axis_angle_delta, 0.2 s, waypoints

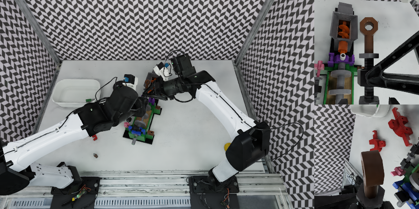R 304 -14 267, 8 84 -54, 22 -54 -81, 22. L 273 13 269, 71 -42 -57, -30 -91 30, 39. Camera -119 -39 880, 52 -1 -85, -1 -100 1

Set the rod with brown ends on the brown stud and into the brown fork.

right position: 0.1 0.0 -0.1; rotation: -0.92 0.03 -0.39 0.4; gripper: 0.0
left position: 0.6 -0.7 -1.0; rotation: -0.03 0.63 -0.77 1.4; gripper: 3.9
